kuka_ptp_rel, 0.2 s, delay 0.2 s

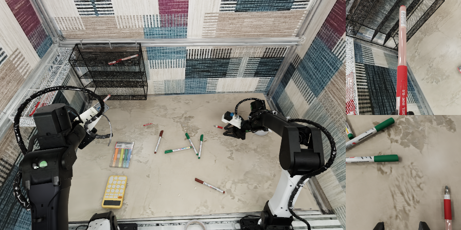R joints -4 111 76 -37 -45 -71, 416 -219 83, 25 68 -69, 95 -31 4, 32. L joints 7 56 87 -60 0 55, 268 336 395, 85 11 -52, -35 -61 -71, 9. Camera -113 56 880, 63 -1 -78, -3 -100 -1

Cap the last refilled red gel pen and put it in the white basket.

R: PTP_REL {A1 -1.74, A2 1.72, A3 2.17, A4 -1.41, A5 -0.05, A6 -0.96}
R: GRIP(32.4)
L: PTP_REL {A1 4.40, A2 2.16, A3 3.50, A4 -1.44, A5 1.52, A6 1.55}
L: GRIP(0.0)
